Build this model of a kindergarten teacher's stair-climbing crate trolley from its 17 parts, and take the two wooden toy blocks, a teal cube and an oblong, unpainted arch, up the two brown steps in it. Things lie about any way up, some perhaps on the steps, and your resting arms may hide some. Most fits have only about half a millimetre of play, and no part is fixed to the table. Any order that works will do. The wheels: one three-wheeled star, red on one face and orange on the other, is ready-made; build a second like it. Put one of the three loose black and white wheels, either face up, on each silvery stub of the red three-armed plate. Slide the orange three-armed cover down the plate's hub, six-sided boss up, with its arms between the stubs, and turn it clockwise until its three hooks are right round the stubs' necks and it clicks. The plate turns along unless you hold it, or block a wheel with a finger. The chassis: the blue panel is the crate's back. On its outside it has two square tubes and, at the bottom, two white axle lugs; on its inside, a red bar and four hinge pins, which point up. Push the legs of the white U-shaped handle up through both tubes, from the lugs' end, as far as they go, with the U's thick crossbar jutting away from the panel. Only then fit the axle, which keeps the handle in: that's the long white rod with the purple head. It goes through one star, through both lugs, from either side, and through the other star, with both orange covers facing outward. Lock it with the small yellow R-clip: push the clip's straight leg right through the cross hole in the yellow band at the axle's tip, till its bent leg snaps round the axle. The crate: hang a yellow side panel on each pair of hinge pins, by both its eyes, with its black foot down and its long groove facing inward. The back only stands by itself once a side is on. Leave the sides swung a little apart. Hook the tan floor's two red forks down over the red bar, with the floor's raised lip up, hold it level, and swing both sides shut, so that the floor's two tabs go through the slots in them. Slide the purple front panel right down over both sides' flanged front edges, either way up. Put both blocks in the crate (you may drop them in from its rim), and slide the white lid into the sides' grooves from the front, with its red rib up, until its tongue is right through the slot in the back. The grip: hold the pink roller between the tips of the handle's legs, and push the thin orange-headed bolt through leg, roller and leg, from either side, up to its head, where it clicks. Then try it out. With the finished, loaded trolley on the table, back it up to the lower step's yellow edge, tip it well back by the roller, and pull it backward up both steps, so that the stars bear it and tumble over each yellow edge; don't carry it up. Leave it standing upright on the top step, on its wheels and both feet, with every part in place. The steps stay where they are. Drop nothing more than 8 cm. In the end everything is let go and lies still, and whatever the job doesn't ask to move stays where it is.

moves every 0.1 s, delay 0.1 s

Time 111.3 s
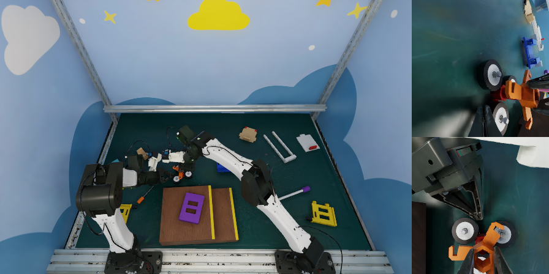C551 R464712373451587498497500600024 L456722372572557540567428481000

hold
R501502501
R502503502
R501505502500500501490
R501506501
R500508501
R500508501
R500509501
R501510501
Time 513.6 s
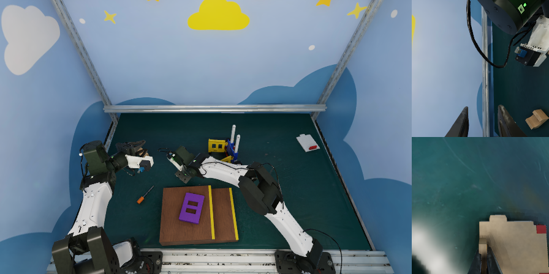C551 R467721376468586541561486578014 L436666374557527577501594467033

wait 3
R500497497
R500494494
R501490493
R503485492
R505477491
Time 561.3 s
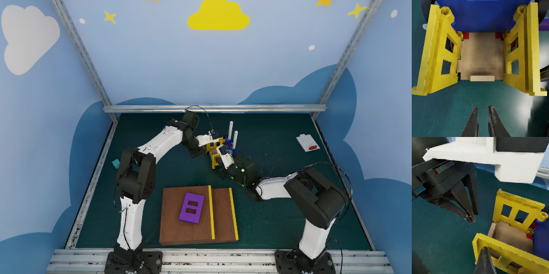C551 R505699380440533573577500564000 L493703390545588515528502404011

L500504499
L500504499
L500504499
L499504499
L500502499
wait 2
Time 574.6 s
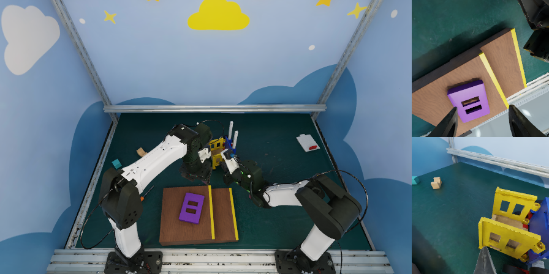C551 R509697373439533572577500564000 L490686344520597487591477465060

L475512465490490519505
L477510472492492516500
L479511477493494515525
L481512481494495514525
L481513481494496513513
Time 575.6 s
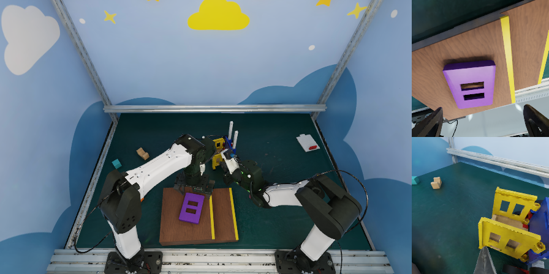C551 R509697373439533572577500564000 L486692333505597478597490477093

L484510488496498511500
L485509490496499510500
L486506492497499509500
L486506492497499509500
L486506492497499509500
L486506492497500508500
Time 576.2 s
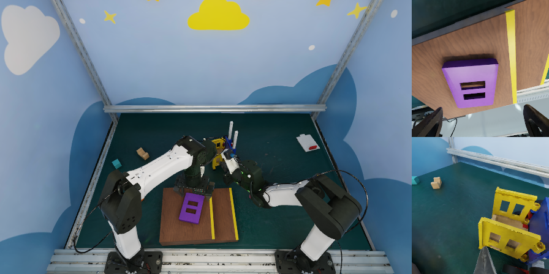C551 R509697373439533572577500564000 L485693332503597477597492478093

L487506492497500508500
L490504493497500506500
L494502495498500504500
L497502497
L499502498
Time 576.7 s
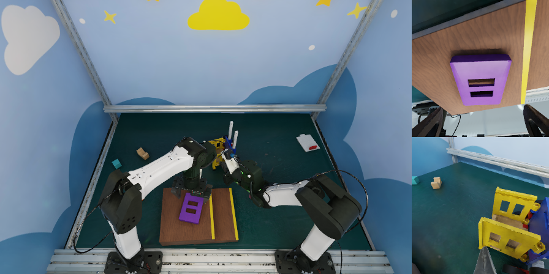C551 R509697373439533572577500564000 L482694330497597475598498479093

hold
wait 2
L501507498
L501513496
L501518496499499500500
L504518499
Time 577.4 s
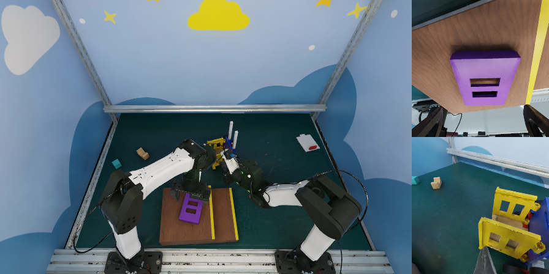C551 R509697373439533572577500564000 L481696328494596473598500478093

L506514502502499497500
L507513503502499497500
L507511503502500497500
L507510503502500497500
L506508503502500497500
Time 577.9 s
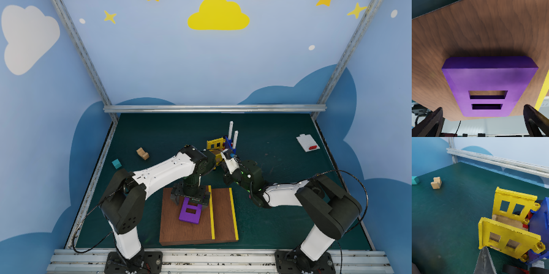C551 R509697373439533572577500564000 L480702327493596472598501479093

L506508502502499497500
L506508502502499497500
L506507502502499497500
L506504503502500497500
L506502504502500497500
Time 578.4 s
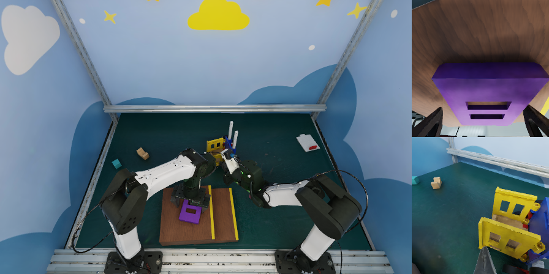C551 R509697373439533572577500564000 L480705326493596473598501479093

L506501504502500497500
L505501503501500497500
L505500503501500497500
L505500503
L504500502
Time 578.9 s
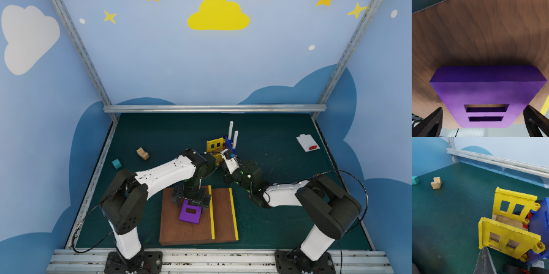C551 R509697373439533572577500564000 L481705326494596473598501479093

L503500502
L502500501
hold
hold
hold
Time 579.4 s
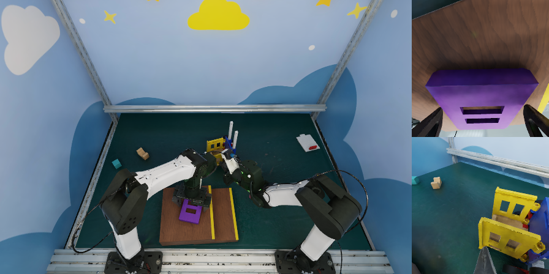C551 R509697373439533572577500564000 L482705327496596474598499479093

L500499500500500500488
L500499500500500500488
L500499500500500500493
L499500500
hold
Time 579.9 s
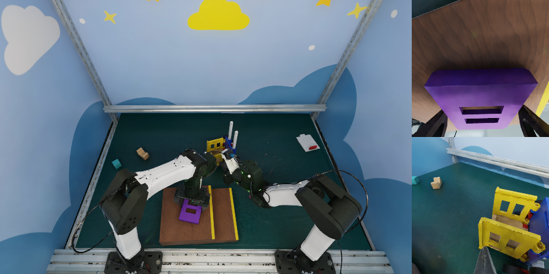C551 R509697373439533572577500564000 L482705327496596474598499479081

hold
L500499499500500500460
L500500499500500500460
L500499500500500500460
L499499500500500500460
L500499500500500500460
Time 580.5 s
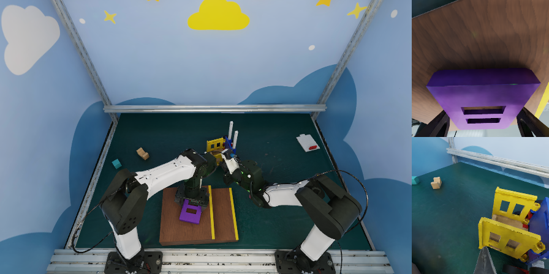C551 R509697373439533572577500564000 L482705327496596474598499479076

L500493500
L501487500
L500480500
L501473501
L500478501
L499484499
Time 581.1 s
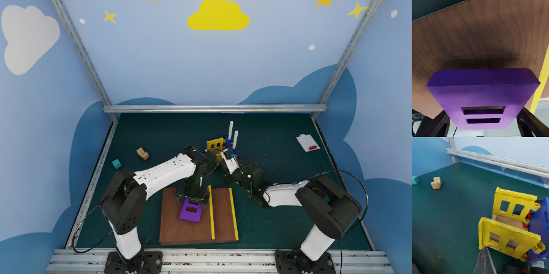C551 R509697373439533572577500564000 L483701327496596474598499479076

L498490498
L499491499
L500491500
L500491500
L501492501
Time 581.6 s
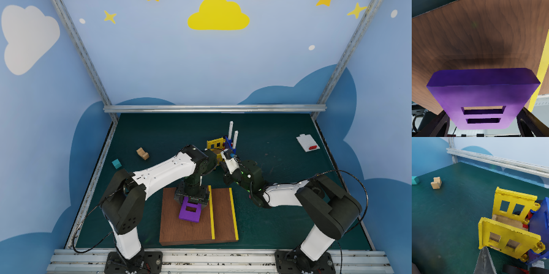C551 R509697373439533572577500564000 L482700327495596473598499479076

L501494501
L500497500
hold
hold
hold
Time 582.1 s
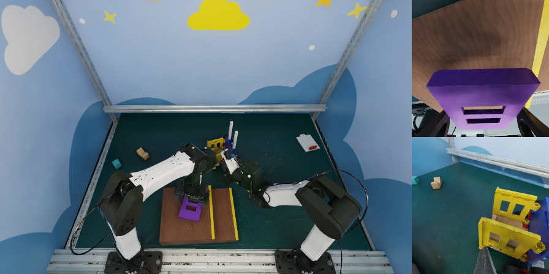C551 R509697373439533572577500564000 L482698327496596474598499479076

L502486502500499499490
L503472505500498498490
L509457510503495493490
L512450512504493489490
L513452513504490486490
L515453515504488483490
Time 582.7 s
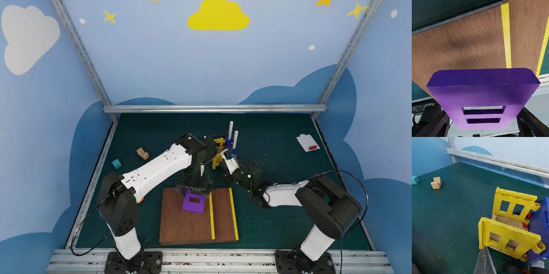C551 R509697373439533572577500564000 L486685331506598479598490481076

L518458518504486482490
L520460521505486480490
L523461524505486478490
L525461526506486477490
L528460531507487475490
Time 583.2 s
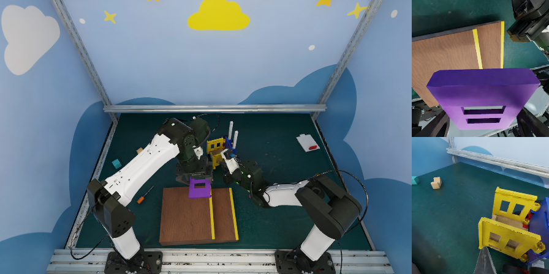C551 R509697373439533572577500564000 L492667338532594488595468496076

L530459535507487474490
L531459540507487472490
L531459543507488471490
L532462547507489471490
L533462550507490470490
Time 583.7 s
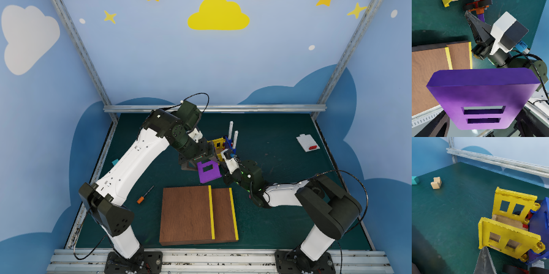C551 R509697373439533572577500564000 L499653348557582500582443509076

L533465554506491470490
L533469557505492471490
L529476549505494476490
L527477550505496476490
L525475552506497474490
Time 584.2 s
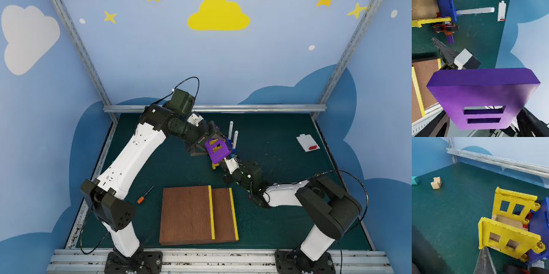C551 R509697373439533572577500564000 L506646361576565508563424516076

L521478548506497477490
L518480552507498475490
L517480553507500474490
L515484547507501477490
L511492550507502476490
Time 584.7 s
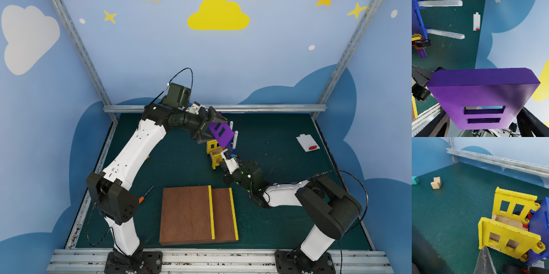C551 R509697373439533572577500564000 L509641375587547513545412519076

L508496550508504475490
L506495543509504478490
L501504541511505479490
L497511534513507480490
L495514531514508480490
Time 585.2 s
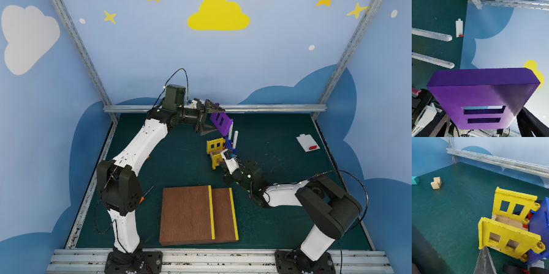C551 R509697373439533572577500564000 L509646389596526513523405519076

L492521525514508483490
L491525517515508485490
L491526508516508487490
L491527503517507488490
L490529499517506490490
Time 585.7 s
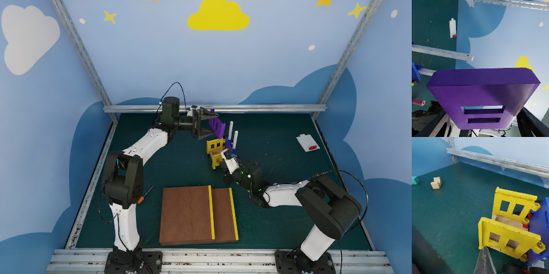C551 R509697373439533572577500564000 L505661395599512508510402515076

L489530497516506491490
L490530496515505493490
L491527496515504494490
L492524495514503495490
L493519496513503495490
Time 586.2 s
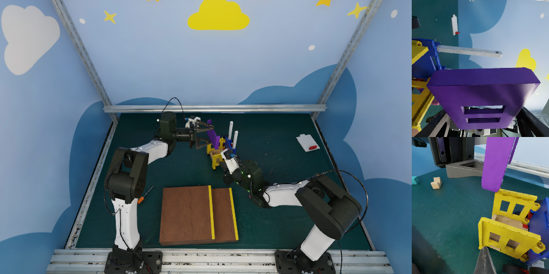C551 R509697373439533572577500564000 L502675392600506504505401509076

L494516498512502496490
L495510499510501496490
L495510499509501497490
L496510500508501498490
L496512500507501498490
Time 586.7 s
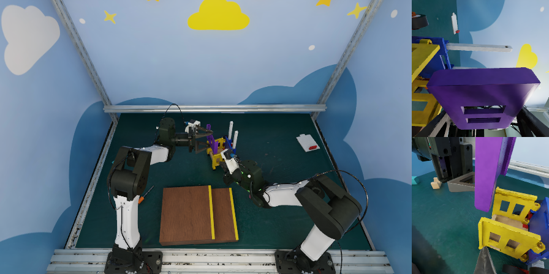C551 R509697373439533572577500564000 L501678391600503503503400505076

L496514500507500498490
L495516500507500498490
L495516500506500498490
L496512501506500498490
L496509501506500498490
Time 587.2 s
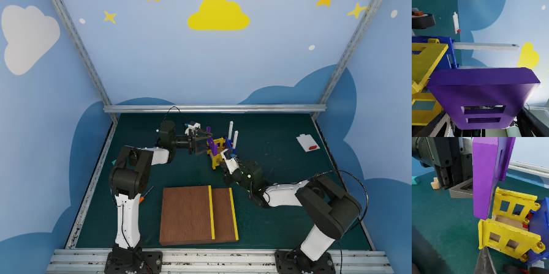C551 R509697373439533572577500564000 L501682390600503502503400505076

L496506501506500499490
L496505501506500499490
L496506501506500499490
L496506501506500499490
L497505501506500499490
L498503500506500499490
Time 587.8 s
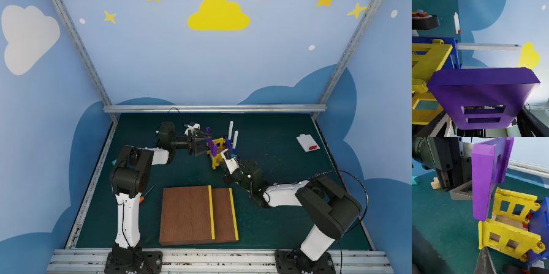C551 R509697373439533572577500564000 L500684391600502502502400504076

L500498500506500499490
L500496500505500499490
L500496500503500499490
hold
hold
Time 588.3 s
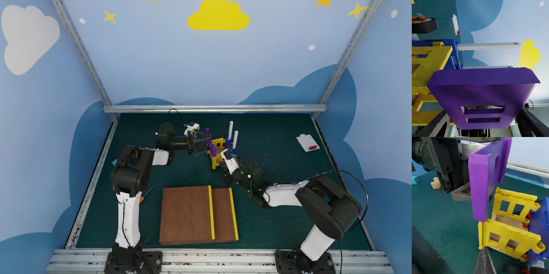C551 R509697373439533572577500564000 L500683391600501502501400498076

hold
hold
hold
hold
hold
L500503500
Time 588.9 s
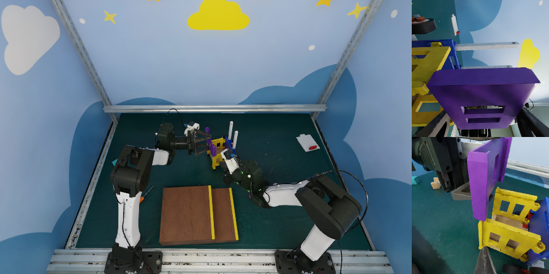C551 R509697373439533572577500564000 L500683391600501502501400498076

L501505500
L501506500
L501505500500501499490
L501502500
hold
